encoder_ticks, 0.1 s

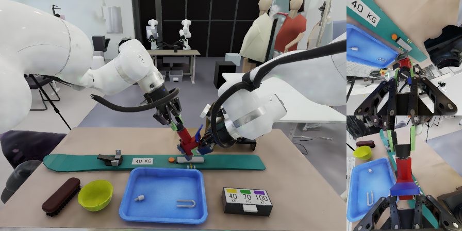R joints 22 3 6 -133 81 151 -108, 517 -85 117, 25 68 -69, 94 -35 0, 45. L joints -44 19 20 -93 -40 111 -62, 544 -8 205, -17 -50 -85, 81 -56 17, 33. Camera -99 1 590, 88 1 -47, 1 -100 0
2293,2085,2113,535,2965,3768,820,45,1545,2267,2274,986,1588,3315,1346,33

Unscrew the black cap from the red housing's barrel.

2293,2085,2114,535,2965,3768,820,5,1531,2265,2288,987,1584,3307,1152,0
